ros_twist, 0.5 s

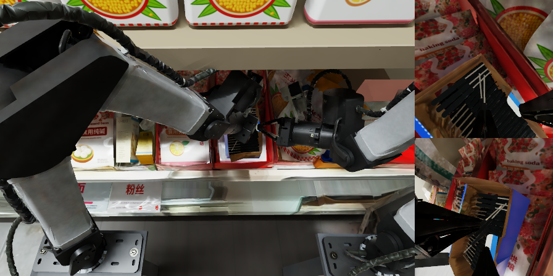R 291 -85 94, 44 79 -43, 46 -61 -64, 0. L 310 -38 93, 53 -40 -75, -58 -82 2, 4. Camera -58 46 595, 53 1 -85, 1 -100 -1

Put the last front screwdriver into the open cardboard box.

right_twist: {linear: {x: 0.002, y: 0.000, z: 0.000}, angular: {x: 0.00, y: 0.00, z: 0.00}}
right_gripper: {position: 0.000}
left_twist: {linear: {x: -0.001, y: -0.001, z: 0.000}, angular: {x: 0.00, y: -0.01, z: 0.00}}
left_gripper: {position: 0.000}
